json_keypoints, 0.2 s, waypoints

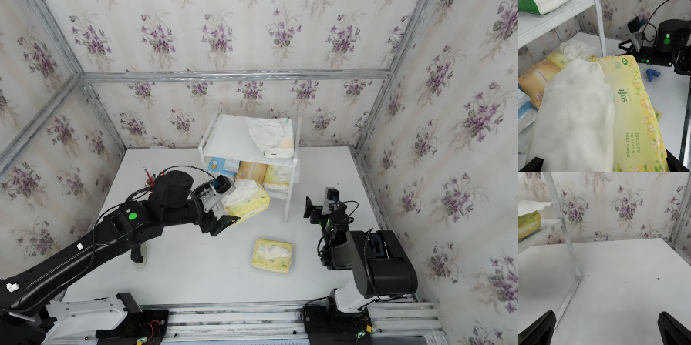R 363 -301 120, 98 1 -18, -1 -100 -7, 93. L 228 9 294, 42 -74 -53, -89 -45 -8, 80. Camera -133 -61 870, 64 -2 -77, -2 -100 1
{"right": {"points": [245.3, -302.1, 141.4, 363.7, -244.7, 123.6, 362.9, -357.9, 115.6]}, "left": {"points": [177.1, 97.0, 357.4, 183.6, -14.1, 290.2, 272.6, 31.2, 298.5]}}

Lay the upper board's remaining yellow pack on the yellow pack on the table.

{"right": {"points": [245.3, -302.1, 141.4, 363.7, -244.8, 123.7, 362.9, -357.9, 115.6]}, "left": {"points": [195.4, 64.2, 306.9, 160.2, -42.9, 244.3, 254.1, -37.8, 254.2]}}
